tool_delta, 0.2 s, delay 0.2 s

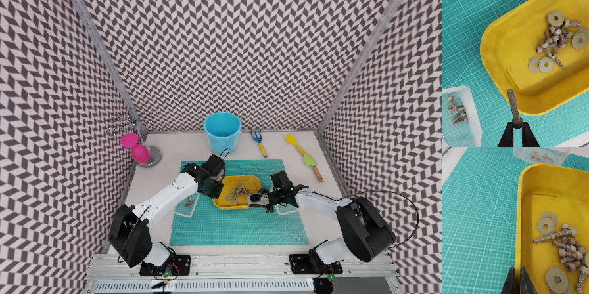R 128 820 313, -79 61 -3, -15 -15 98, 7. L -43 747 346, 17 96 21, 90 -7 -42, 10. Camera 882, -1 78 63, 100 2 0

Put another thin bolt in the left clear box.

R500500500500500500496 L462453496506498489495
